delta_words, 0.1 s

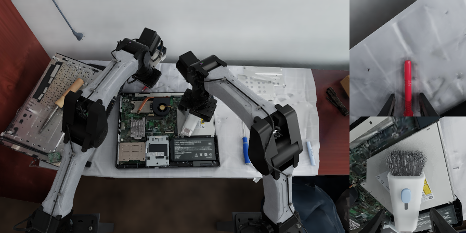R 94 790 338, -4 99 -9, 91 0 -42, 63. L -66 838 496, 12 98 19, 83 1 -56, 35. Camera 852, 3 92 39, 100 -4 0

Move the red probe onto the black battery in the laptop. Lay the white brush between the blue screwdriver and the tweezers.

R left 1 down 17 away 1 tipaway 0 open 1 L right 3 down 7 away 3 tipaway 1 ccw 1 close 1
